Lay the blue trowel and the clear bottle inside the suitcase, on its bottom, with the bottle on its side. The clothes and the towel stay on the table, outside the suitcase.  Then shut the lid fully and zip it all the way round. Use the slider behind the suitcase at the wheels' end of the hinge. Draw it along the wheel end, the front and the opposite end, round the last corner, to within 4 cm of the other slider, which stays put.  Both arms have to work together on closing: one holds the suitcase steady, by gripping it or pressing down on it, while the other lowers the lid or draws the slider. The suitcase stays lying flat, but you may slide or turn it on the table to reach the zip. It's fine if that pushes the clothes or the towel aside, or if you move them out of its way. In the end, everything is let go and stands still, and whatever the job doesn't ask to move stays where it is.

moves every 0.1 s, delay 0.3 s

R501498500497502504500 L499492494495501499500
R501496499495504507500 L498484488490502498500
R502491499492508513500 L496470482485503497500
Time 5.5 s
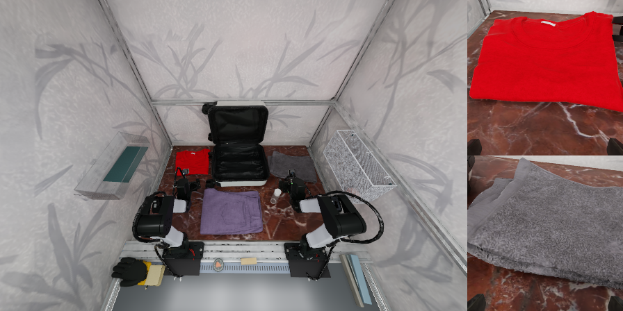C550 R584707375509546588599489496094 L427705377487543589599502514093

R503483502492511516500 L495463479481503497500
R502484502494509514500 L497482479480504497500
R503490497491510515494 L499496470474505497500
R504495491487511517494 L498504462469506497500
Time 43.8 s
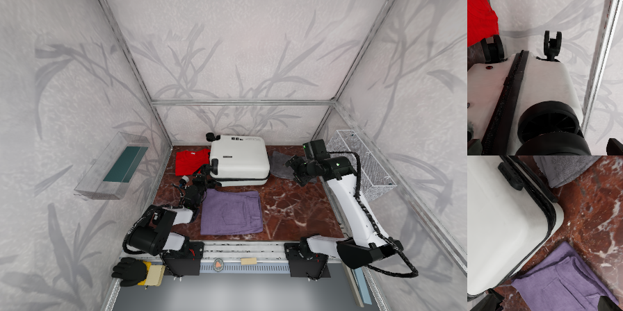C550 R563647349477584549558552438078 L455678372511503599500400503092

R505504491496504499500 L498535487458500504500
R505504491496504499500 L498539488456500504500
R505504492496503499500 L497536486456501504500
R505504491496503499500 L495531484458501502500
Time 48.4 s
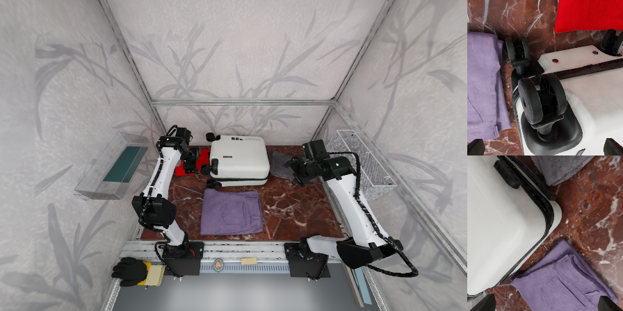C550 R563647349477585548557551436078 L451661371523593528496472596088

R504502494498502499500 L500504493499508502500
R504502494498502499500 L500504493501516504500
R504502494498502499500 L500504493502523506500
R504502494498502499500 L500503493503526508500
R504502494498502499500 L500503493504528508500
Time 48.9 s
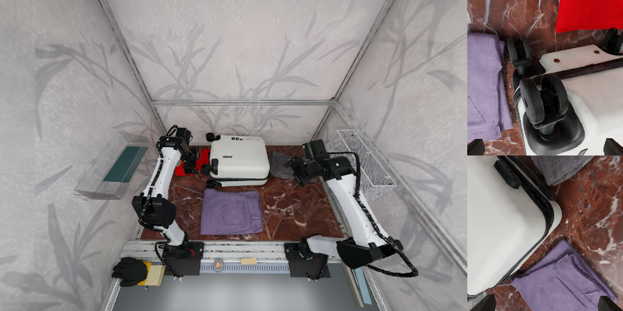C550 R563647349477585548557551436078 L451661371523593528500472596088

R504502494498502499500 L500503493504529509500
R504502494498502499500 L500503494504529509500
R504502494498503499500 L500502494504529509500
R504502495498502499500 L500503494505529509500
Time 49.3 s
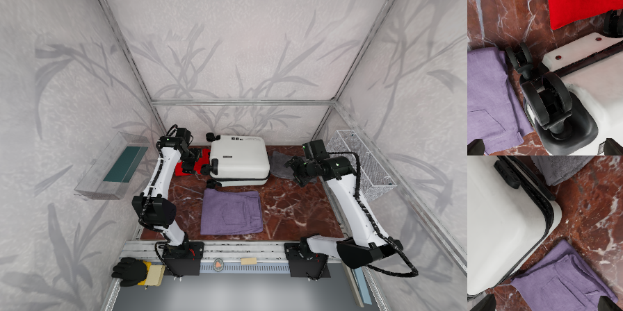C550 R563647349477585548557551436078 L451661370523593527524467591088

R503501496 L500502494505530509500
R503500497 L500502495505530509500
R503500497 L500502495505530509500
R503500498 L500502495505530509500
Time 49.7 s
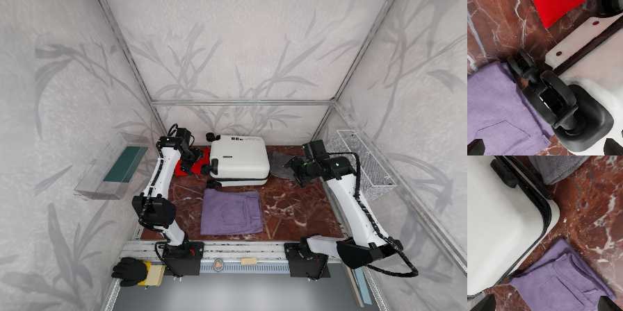C550 R563648348477586546557550435078 L451661370523594527550465579088

R503500498 L500502495505530509500
R503499498 L500502495505530509500
R503499498 L500502495505530509500
R503500498 L500503496505530509500
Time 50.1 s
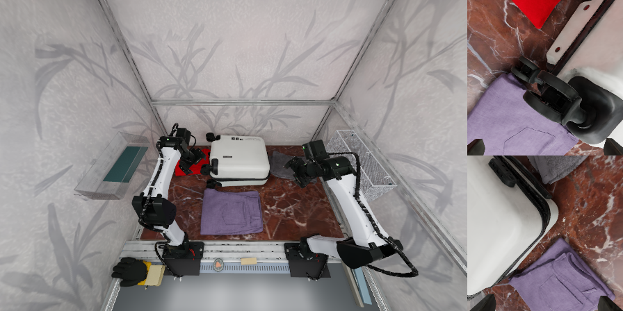C550 R563648348477586546557550435078 L451661370523594526573465559088

R503499498 L500504497506530509500
R503499498 L501505497506530508500
R503499498 L502507498505530508500
R503499498 L503509500506530508500
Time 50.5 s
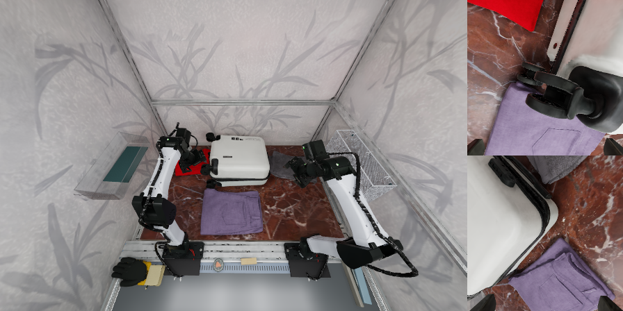C550 R563648348477586546557550435078 L451662370523594526589469534088

R503499498 L504510502506530507500
R502499499 L505513502506530507500
R502499499 L505513504507531507500
R501499499 L506514505507531507494
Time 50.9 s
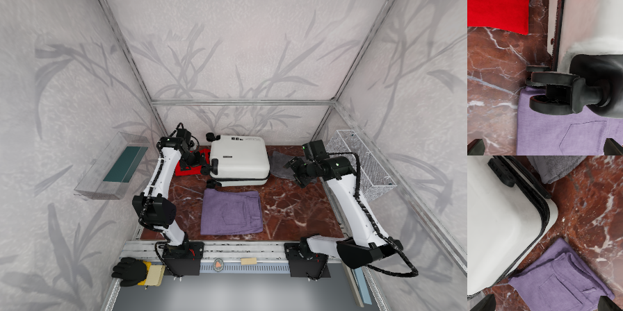C550 R563648347477586546557550435078 L451663369523594524597475507088

R501498499 L507513505508531507494
L507513506507531506491
L507514506507531506494
L508513506507532506486
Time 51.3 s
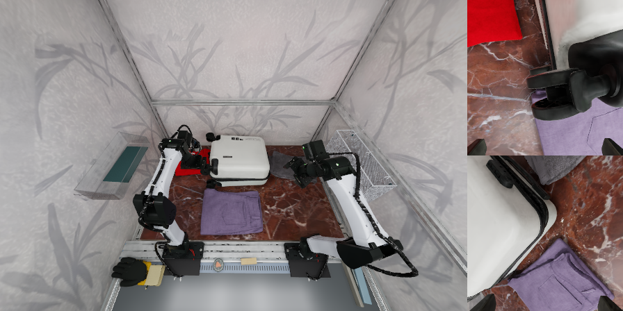C550 R563648347478586546557549434078 L451666369523595523596482479084

L508515505507532506488
L509515504507531506482
L510515502507531507488
L514514498507531507480
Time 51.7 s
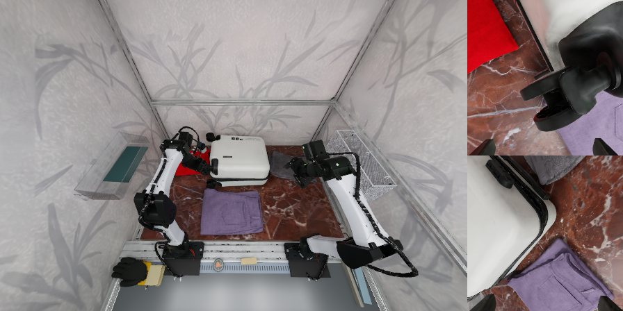C550 R564648347478586546557549434078 L451669370523595523587490452069

L516513495507531507485
L521512486509531508475
L526511479510530509483
L538513467507526507476
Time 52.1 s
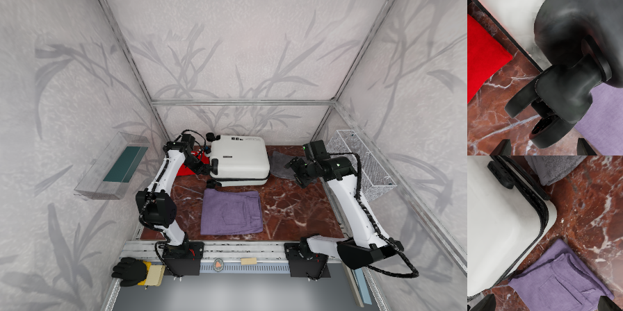C550 R564648347478586546557550434078 L453673370524595521570498429044

L547515458502522504484
L552519453498518501490
L546522459494515499500
L545523458492507498493
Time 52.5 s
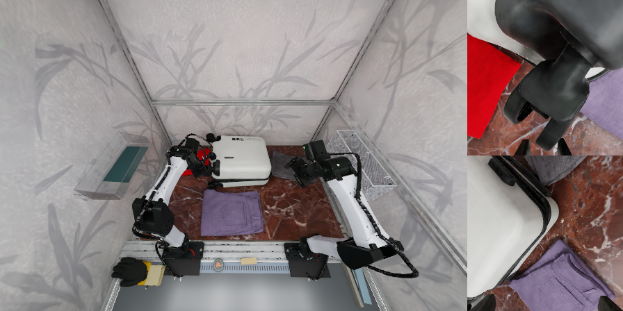C550 R564648347478586546557550434078 L455673367516593532552520417015

L544521459492500497493
L539512463497493498500
L535500471502485497500
L533496478504480497500
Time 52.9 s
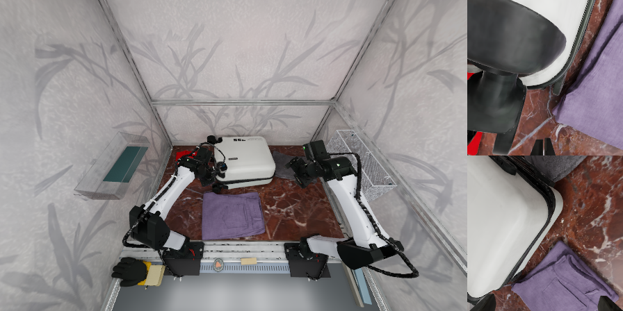C550 R564648347478586546557550434078 L469678356518594529537521410000

L534497484504477497500
L534499486504475498500
L535499490504474498500
L538498494505473498500
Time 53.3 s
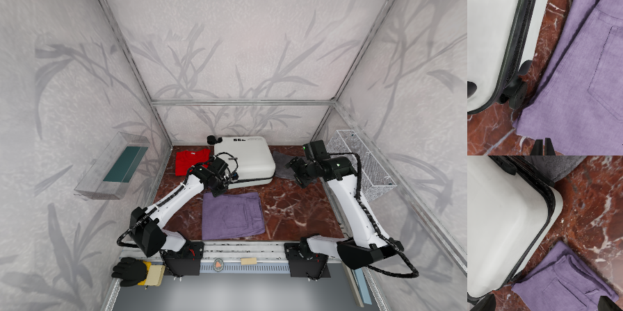C550 R564648347478586546557550434078 L482679344518594527542517411000

L539496498505473498500
L538495498505473498500
L537496500505474499500
L536497500505474500500
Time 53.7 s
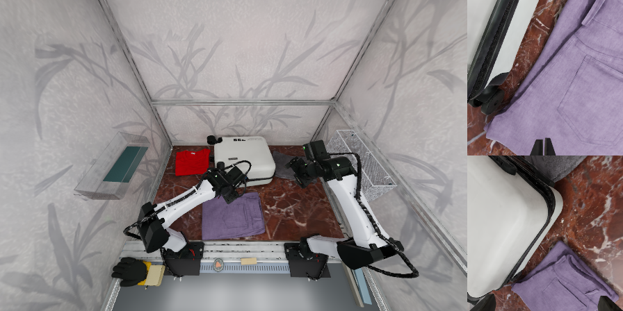C550 R564648347478586546557550434078 L495680337514594531557518420000

L536497502505475500500
L532498503505476501500
L519498504504481501500
L513499504504483502500
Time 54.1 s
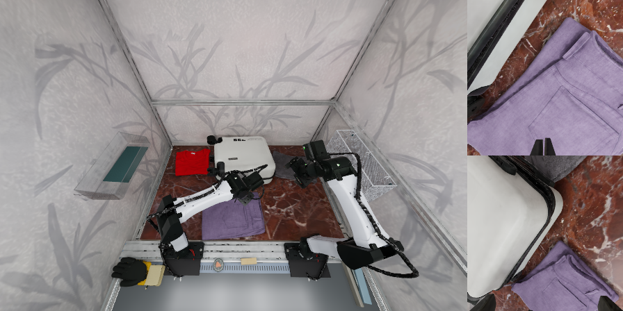C550 R564648347478586546557550434078 L511680336510593535572518432000

L509499504504485503500
L512499505504487503500
L509501504504489503500
L506502502503491504500
